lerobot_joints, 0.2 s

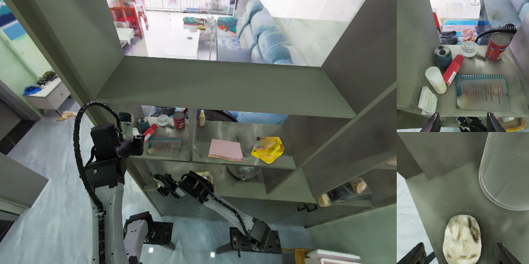R joints 59 178 105 28 -2 -2, 300 267 38, 34 62 -71, 88 -48 0, 71. L joints 19 52 66 -48 15 9, 275 276 617, 85 1 -53, 1 -100 1, 47. Camera -81 31 1127, 62 1 -79, 6 -100 3
{"right_j1.pos": 58.5, "right_j2.pos": 178.4, "right_j3.pos": 104.7, "right_j4.pos": 28.2, "right_j5.pos": -2.4, "right_j6.pos": -2.1, "right_grip.pos": 76, "left_j1.pos": 18.6, "left_j2.pos": 51.6, "left_j3.pos": 65.7, "left_j4.pos": -47.6, "left_j5.pos": 15.5, "left_j6.pos": 9.1, "left_grip.pos": 51}

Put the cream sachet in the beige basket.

{"right_j1.pos": 58.9, "right_j2.pos": 180.8, "right_j3.pos": 108.2, "right_j4.pos": 27.3, "right_j5.pos": -0.6, "right_j6.pos": -0.3, "right_grip.pos": 77, "left_j1.pos": 18.6, "left_j2.pos": 51.6, "left_j3.pos": 65.7, "left_j4.pos": -47.6, "left_j5.pos": 15.5, "left_j6.pos": 9.1, "left_grip.pos": 51}
